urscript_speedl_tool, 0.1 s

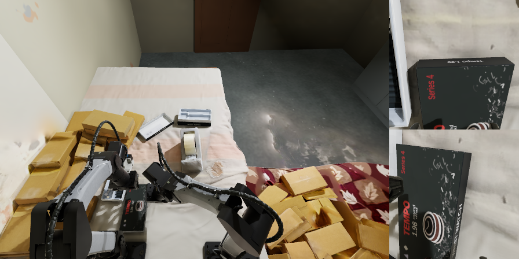R -164 773 276, -49 87 12, 87 47 15, 36. L -260 779 319, 12 99 4, 99 -12 4, 52. Camera 849, 1 78 63, 100 -1 0

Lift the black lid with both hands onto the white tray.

speedl(in_tool([-0.017, -0.015, 0.012, 0.03, -0.03, 0.03]), a=5) # right
rq_move(152) # right
speedl(in_tool([-0.140, -0.040, -0.054, -0.49, 0.70, 0.09]), a=5) # left
rq_move(78) # left
